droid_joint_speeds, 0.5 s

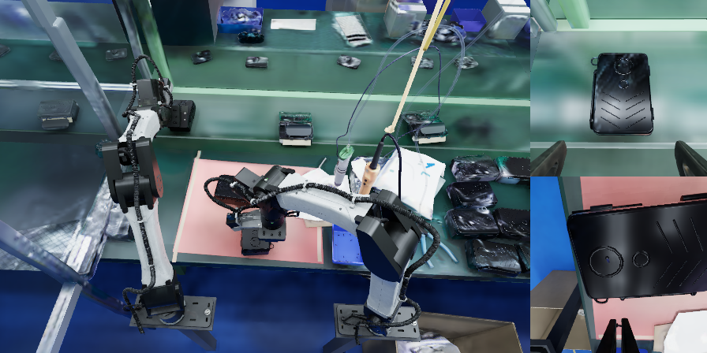R joints 55 105 82 -67 0 -35, 191 15 84, 0 -1 -100, 100 0 0, 5. L joints 13 129 105 -21 9 9, 593 364 101, 71 0 -71, -1 -100 0, 93. Camera -164 23 891, 56 2 -83, 5 -100 1

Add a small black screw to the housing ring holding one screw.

[0.05, 0.14, 0.17, -0.03, 0.00, 0.03, 1.00, 0.00, 0.00, 0.00, 0.00, 0.00, 0.00, 0.00]
